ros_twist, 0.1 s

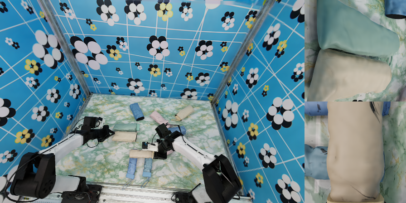R 209 -80 82, -4 41 -91, 100 1 -4, 45. L 319 207 92, 46 -53 -71, 27 -68 68, 0. Camera -75 -69 874, 67 3 -74, 7 -100 2

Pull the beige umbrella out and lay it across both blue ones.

right_twist: {linear: {x: -0.017, y: 0.009, z: -0.016}, angular: {x: 0.00, y: 0.00, z: 0.00}}
right_gripper: {position: 0.000}
left_twist: {linear: {x: -0.003, y: 0.009, z: 0.023}, angular: {x: 0.00, y: 0.00, z: 0.00}}
left_gripper: {position: 0.000}
